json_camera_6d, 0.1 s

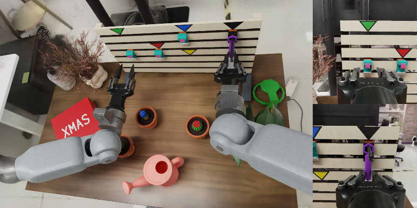R 238 -161 735, 21 -80 56, 95 5 -30, 16. L -107 -136 843, 17 -90 41, 95 5 -30, 44. Camera 857, -26 -38 -89
{"right": {"position": [0.238, -0.161, 0.735], "rotation": [-0.212, -0.598, -0.773, 0.954, 0.046, -0.297], "gripper": 0.016}, "left": {"position": [-0.107, -0.136, 0.843], "rotation": [-0.246, -0.442, -0.863, 0.954, 0.048, -0.296], "gripper": 0.044}}

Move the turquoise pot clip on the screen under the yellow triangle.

{"right": {"position": [0.237, -0.161, 0.735], "rotation": [-0.213, -0.595, -0.775, 0.954, 0.044, -0.296], "gripper": 0.000}, "left": {"position": [-0.107, -0.136, 0.843], "rotation": [-0.246, -0.442, -0.863, 0.954, 0.048, -0.296], "gripper": 0.044}}
